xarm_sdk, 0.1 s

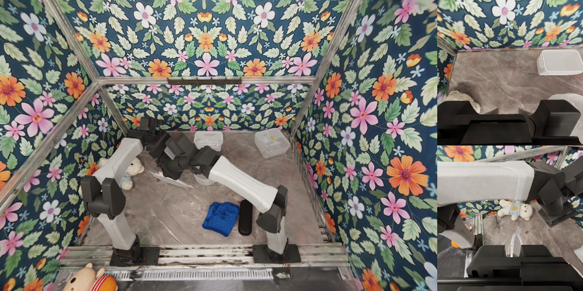R 232 145 304, 20 80 -57, 95 -31 -10, 4. L 456 245 176, 61 -2 -79, -4 -100 -1, 45. Camera -115 -54 906, 63 -1 -77, -1 -100 0
right.set_servo_cartesian([232.0, 144.7, 304.0, -169.8, -54.7, 63.5])
right.set_gripper_position(42)
left.set_servo_cartesian([456.2, 245.2, 175.8, -179.5, -37.3, -2.6])
left.set_gripper_position(515)

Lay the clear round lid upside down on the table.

right.set_servo_cartesian([235.1, 137.3, 278.5, -201.9, -54.4, 106.7])
right.set_gripper_position(0)
left.set_servo_cartesian([456.1, 245.6, 178.7, -179.7, -37.9, -2.8])
left.set_gripper_position(526)
